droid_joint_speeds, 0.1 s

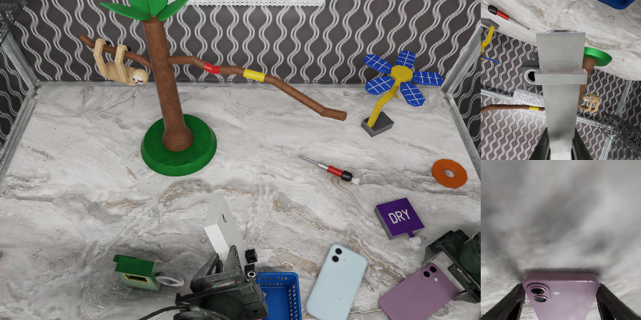R joints -26 95 50 -53 -7 33, 211 -386 16, -8 17 -98, -86 -51 -1, 71. L joints -84 87 65 -51 -66 86, 184 21 207, 91 -2 -41, -13 94 -32, 20. Camera 0 4 714, 57 0 -82, 0 -100 1

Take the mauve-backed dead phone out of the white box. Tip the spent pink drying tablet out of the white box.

[0.00, 0.00, 0.00, 0.00, 0.00, 0.00, 0.67, 0.00, 0.01, 0.01, -0.01, 0.00, -0.01, 1.00]
